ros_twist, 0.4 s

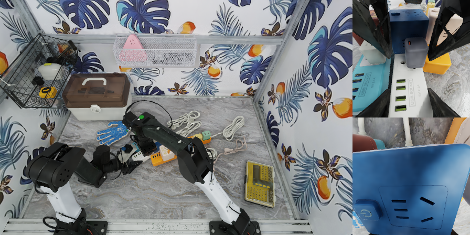R 332 75 66, 9 6 -99, -83 -55 -11, 56. L 308 118 26, 50 -77 -40, -84 -55 1, 53. Camera -119 -61 878, 63 -1 -78, 0 -100 1

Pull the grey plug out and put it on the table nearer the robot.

right_twist: {linear: {x: 0.000, y: 0.000, z: 0.000}, angular: {x: 0.00, y: 0.00, z: 0.00}}
right_gripper: {position: 0.056}
left_twist: {linear: {x: 0.001, y: 0.000, z: -0.002}, angular: {x: 0.00, y: 0.00, z: 0.00}}
left_gripper: {position: 0.053}
